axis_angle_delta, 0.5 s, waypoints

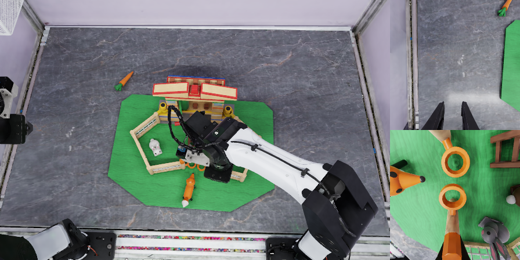R 209 -75 60, -1 -1 -100, 97 -24 0, 8. L 266 415 196, 41 -1 -91, 1 -100 1, 22. Camera -1 -28 863, 38 3 -93, 3 -100 -2

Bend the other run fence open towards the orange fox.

right position: 0.2 0.5 0.2; rotation: 0.85 -0.52 -0.03 1.0; gripper: 0.0
left position: 0.0 0.0 0.0; rotation: -0.58 -0.62 -0.52 0.1; gripper: 2.2
